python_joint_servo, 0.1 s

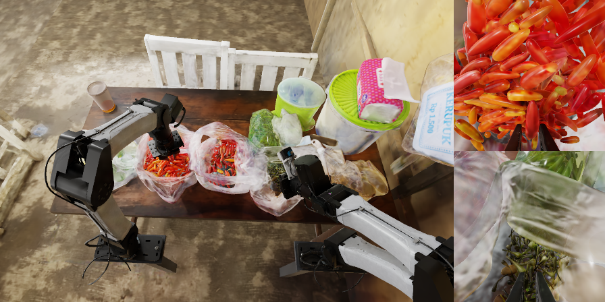R joints 32 58 22 -13 3 3, 237 -171 64, 59 31 -75, 47 -88 0, 13. L joints -18 100 71 -63 1 -48, 291 215 72, -2 0 -100, 50 -86 -1, 20. Camera -112 6 831, 50 2 -87, 4 -100 0
right.servo_j([0.558, 1.015, 0.385, -0.220, 0.049, 0.049])
right.gripper.move(0.013)
left.servo_j([-0.319, 1.738, 1.247, -1.093, 0.011, -0.843])
left.gripper.move(0.020)

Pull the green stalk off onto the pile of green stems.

right.servo_j([0.557, 0.942, 0.499, -0.412, 0.049, 0.048])
left.servo_j([-0.316, 1.708, 1.343, -1.217, 0.010, -0.843])
